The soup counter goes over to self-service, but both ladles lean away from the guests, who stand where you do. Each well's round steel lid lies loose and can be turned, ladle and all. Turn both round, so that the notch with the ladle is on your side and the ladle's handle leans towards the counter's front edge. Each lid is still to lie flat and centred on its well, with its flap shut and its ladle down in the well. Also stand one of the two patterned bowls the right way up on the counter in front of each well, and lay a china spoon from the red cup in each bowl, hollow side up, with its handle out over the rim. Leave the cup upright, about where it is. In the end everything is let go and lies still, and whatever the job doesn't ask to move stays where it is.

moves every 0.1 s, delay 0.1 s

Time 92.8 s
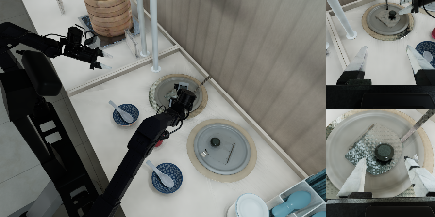C555 R522716421516552584598501481062 L442678442591542501501500400063

R500496507501495499500
R502496504501497499500
R503496502
R504495500
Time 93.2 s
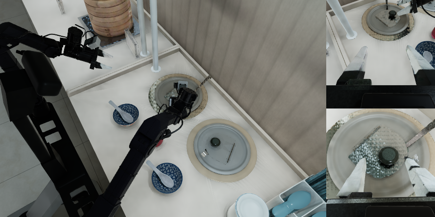C555 R521716423510552585599501488062 L442678442591542501501500400063

R504494500
R504493500
R504493500
R503494500
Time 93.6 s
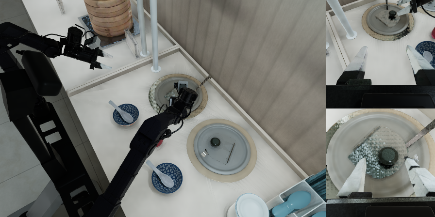C555 R521716423510552585599501488062 L442678442591542501501500400063

R502496500
R501498500
R501498500
hold
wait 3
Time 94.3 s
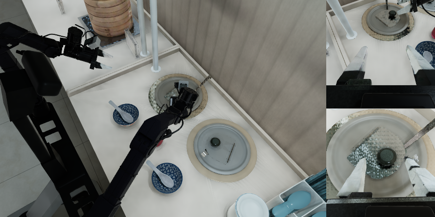C555 R522715423511552585599500487062 L442678442591542501501500400063

hold
R502507506501500500500
R504514513503500499500
R504523515503500500500
R502531514501500501500
R500532513
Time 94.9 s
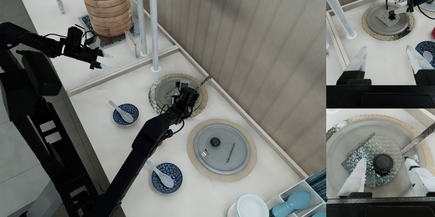C555 R524717427512548587599499487062 L442678442591542501501500400063

R500530512500499501500
R497521508500499501467
R495515503499499502467
R497509501499500501480
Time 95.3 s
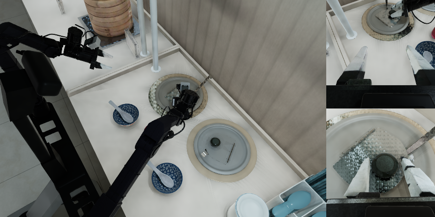C555 R525724431511546588599499488046 L442678442591542501501500400063

R497507501499500501487
R497507500499500501487
R498507500499500501487
R497508499499508501490
R496508497499516501490
R493507495499519501490
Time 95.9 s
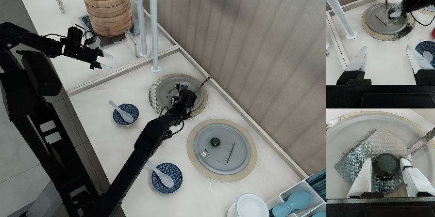C555 R525724432519545588598499480044 L442678442591542501501500400063

R490507494498518501490
R488507494498518502490
R486507495497518502490
R485507496497517502490
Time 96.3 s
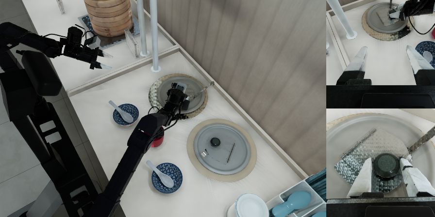C555 R525724430543544579588499452044 L442678442591542501501500400063

R484507498498517502490
R485507498498517502490
R485507499498517502490
R485508501499516502490
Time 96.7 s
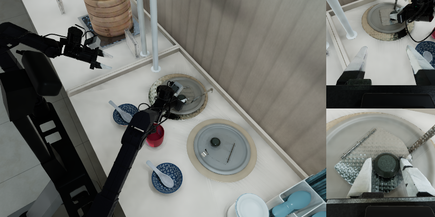C555 R523724428563545563571500429044 L442678442591542501501500400063

R485508502499516501490
R485508503498517501490
R484508503498517502490
R486510504498508502490
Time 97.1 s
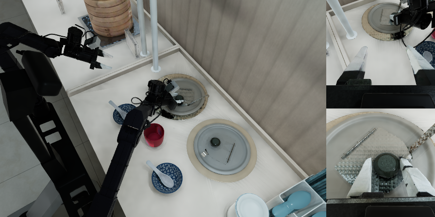C555 R520724426578545543548501412044 L442678442591542501501500400063

R489510505
R494507502
R495507501
R495507500
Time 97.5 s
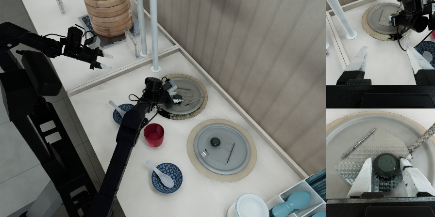C555 R519724428580545539543502410044 L442678442591542501501500400063

R496507500
R496506500
R496506500
R496506500
R496506500
R496506500
R497505500
R498505499
R499505499
R499505499
R499505499
R499504499
R499504499
R499504499
R499504499
R499504499
R499504499
R499504499
R499504499498500500520
